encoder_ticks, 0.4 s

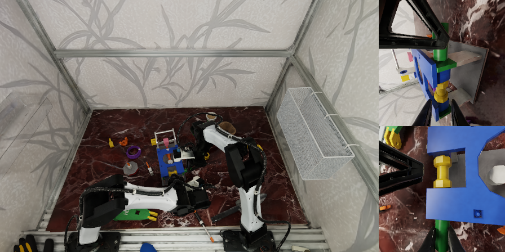R joints 25 118 87 -67 -33 -77, 286 -71 75, -33 44 -83, 94 23 -25, 16. L joints -74 115 73 -46 -60 3, 233 -6 89, 84 22 -50, -49 -11 -87, 25. Camera -121 -72 892, 63 0 -78, -1 -100 0
2335,3392,3041,1285,1675,1174,16,1203,3359,2884,1528,1361,2082,25

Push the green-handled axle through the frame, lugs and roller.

2359,3394,3055,1290,1648,1179,0,1203,3357,2884,1528,1361,2082,24
